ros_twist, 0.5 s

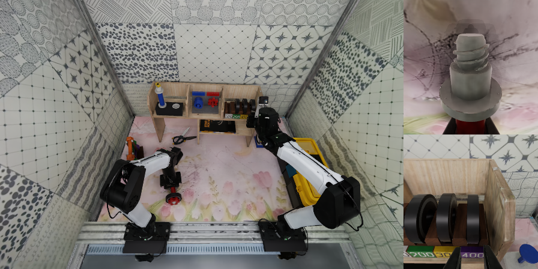R 458 -196 323, 95 -5 -29, -5 -100 0, 25. L 193 211 31, -20 -4 -98, 20 -98 0, 26. Camera -122 72 881, 62 -1 -78, 0 -100 1

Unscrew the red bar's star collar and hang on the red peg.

right_twist: {linear: {x: 0.000, y: 0.000, z: 0.000}, angular: {x: 0.00, y: 0.00, z: 0.00}}
right_gripper: {position: 0.024}
left_twist: {linear: {x: 0.006, y: -0.002, z: 0.081}, angular: {x: 0.00, y: 0.00, z: -0.01}}
left_gripper: {position: 0.000}
